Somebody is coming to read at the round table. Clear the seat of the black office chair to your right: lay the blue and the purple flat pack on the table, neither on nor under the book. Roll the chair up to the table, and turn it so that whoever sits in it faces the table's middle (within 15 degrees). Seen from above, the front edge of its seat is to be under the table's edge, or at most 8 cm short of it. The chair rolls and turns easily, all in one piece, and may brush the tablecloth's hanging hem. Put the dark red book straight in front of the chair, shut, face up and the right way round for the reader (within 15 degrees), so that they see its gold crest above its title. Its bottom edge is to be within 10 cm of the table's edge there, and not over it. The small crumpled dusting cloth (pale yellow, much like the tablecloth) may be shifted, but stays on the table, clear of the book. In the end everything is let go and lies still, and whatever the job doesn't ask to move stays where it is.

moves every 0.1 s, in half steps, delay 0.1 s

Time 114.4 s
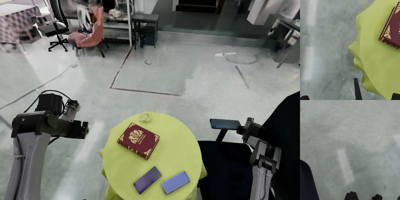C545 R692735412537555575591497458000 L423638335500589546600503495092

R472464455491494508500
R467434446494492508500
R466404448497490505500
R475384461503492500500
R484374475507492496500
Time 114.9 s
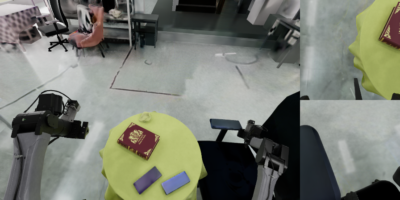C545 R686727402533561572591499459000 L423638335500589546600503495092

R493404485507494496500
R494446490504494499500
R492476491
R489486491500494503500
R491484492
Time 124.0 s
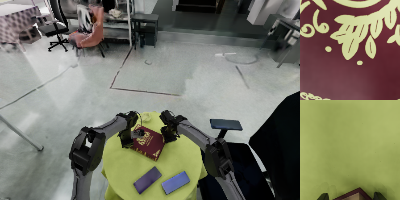C545 R534712369489598516538519409050 L472709355493600501539503408051

R543494489489480491500 L655500476502494459500
R544492487488480492500 L660500475502494459500
R545490485488480492500 L661500476501492457500
R545490485489478493500 L665500478501492457500
R547490484488478495500 L669500477501492457500
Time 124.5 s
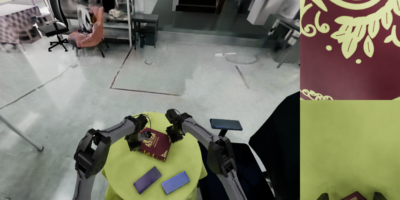C545 R544712369494599510544512411050 L482708351493600502546505411051

R547488484488476495500 L672500477501492457500
R500500500500500500500 L500500500500500500500
R500500500500500500500 L500500500
R496500498 L490500503
R496498498
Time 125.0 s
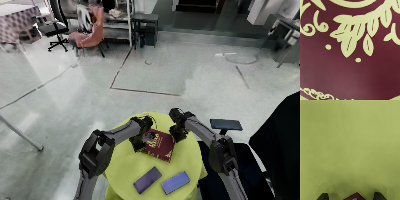C545 R548713370495600509548510413050 L485708350491600502545506411051

R496500498
R493498498 L508502504501500492500
R492496496 L517502504500502487500
R489494496 L533502508500504479500
R485492495500500503500 L549504511501504473500
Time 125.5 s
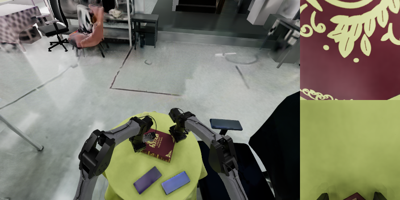C545 R548713370495600509548510413050 L486708350492600501545505411051

R484490493 L567504514500506466500
R481488493 L578504518502506462500
R485486492 L590504516503506461500
R489486491498498504500 L604504514503506458500
R499486490497496503500 L614502511505504459500
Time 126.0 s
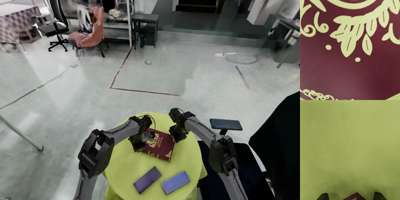C545 R548713370495600509548510413050 L486708350494600499546502411051

R509486489494492500500 L626502506505502459500
R521486488492490499500 L639502500506500458500
R528486487490488498500 L651502495508498457500
R532486486490486498500 L655500491506496455500
R534486484490484498500 L657500490506496455500
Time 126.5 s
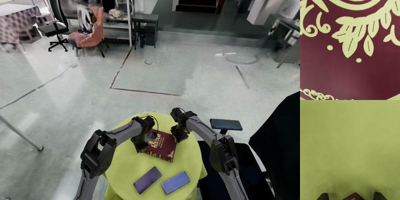C545 R552713370496600506550507413050 L491708348494600500550503413051

R533486483490482498500 L658498489505496456500
R533486480487480498500 L660498487505496456500
R535486476487480498500 L665498484505496456500
R538486473485478497500 L666498482505494456500
R538486470485478497500 L669498480504494455500
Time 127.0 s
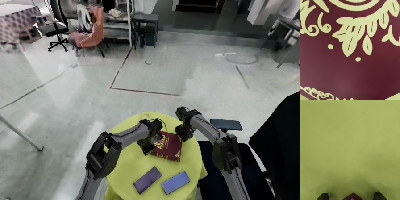C545 R560713371499600502555503417050 L501708345494600501556504417051

R539486469485478497500 L672498477504494455500
R538486468486478499500 L671496476504494455500
R538486465487478500500 L671498476502494453500
R533484462487478500500 L668496478502494453500
R529482463488478502500 L665496481502494453500
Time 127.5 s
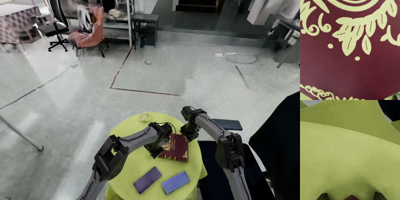C545 R569713370500600498561498421050 L512708341494600502563505422051

R520482465491478502500 L653496485505496454500
R513482466491480502500 L648496489505498454500
R507482468491482502500 L637496494505500454500
R503482469491484502500 L626498498505502456500
R499482474494488502500 L605504500505502462500
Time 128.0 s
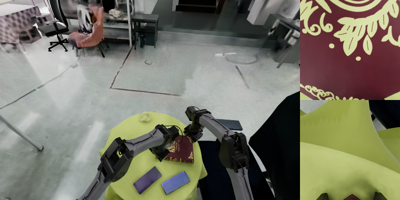C545 R574713370501600498566498425050 L518707338495600501567504426051

R499482477496490501500 L588508499503502469500
R504480486497492503500 L566512494502502477500
R508478494498492501500 L545516488500502484500
R521468506501492502500 L526508475498500486500
R534458521504494502500 L507500462498500488500
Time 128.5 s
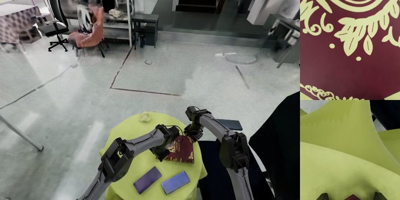C545 R574713370500600499567499426050 L517709337493600500567504426051

R540426529511494504500 L498466454500500487500
R546402532517496504500 L499418459503500485500
R537380516520496504500 L504364480507498481500
R524348506526496506500 L500338487507496484500
R511334504531496505500 L497352490504496489500
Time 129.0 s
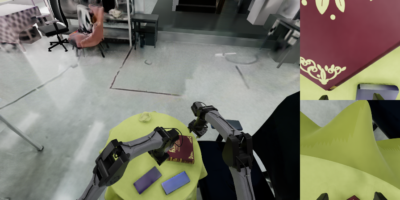C545 R580704376498600506566506425050 L516698331497600500565502424051

R505340503531496505500 L494374487499496493500
R506388498521496503500 L487418482496496498500
R505434493510496502500 L484450482496496498500
R505460490 L487474485497496500500
R505464490 L492480488
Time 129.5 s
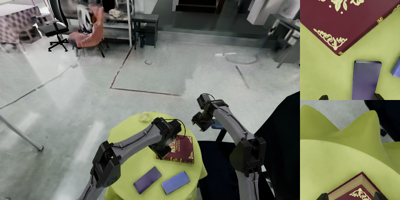C545 R580688377495598517566516427050 L516685331498600501565502424051

R506464495506496500500 L495478491499496496500
R505464496506496500500 L498480494500496494500
R505464496506496500500 L498480494500496494500
R503466497506498500500 L499480496500496494500
R502474499506498500500 L497488497
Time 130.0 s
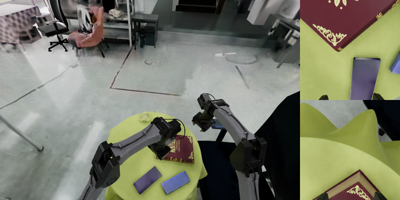C545 R580685376495598518568516428050 L516683330500600501566501425051

R500486500
L499506498
R501508502 L500508500
R501508502 L501506502
R500508500 L500506503
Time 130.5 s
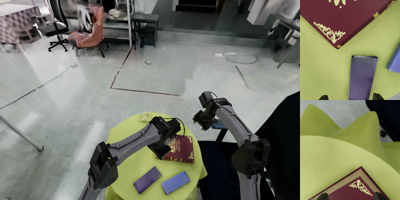C545 R580682376495598520568518429050 L516682330501600500567500426051

R498508501 L501504502
R498508501 L501504502
R498508501 L500504500
R501508502 L501504502
R501508502 L501504502
R501508502 L501504502
R507494489499496498506 L489490499500498500505
R515480477497492497506 L477478498501496502505
R536458443495482491513 L445456491503490500512
R557436410494472487510 L415436486505482496510
R577416374497464484516 L381416480511476491516
R588408360500456482511 L370406479517474486511
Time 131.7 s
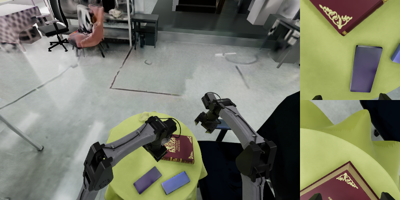C545 R588674363496599517577513438072 L502675326500600500573500431072

R593414353505452478516 L368412478523476481516
R593426356508450475511 L375424483527478480511
R588444360509452474511 L383440486530480480510
R586454367512456471505 L391448493533484480505
R575466381511462472500 L408460494533488483500
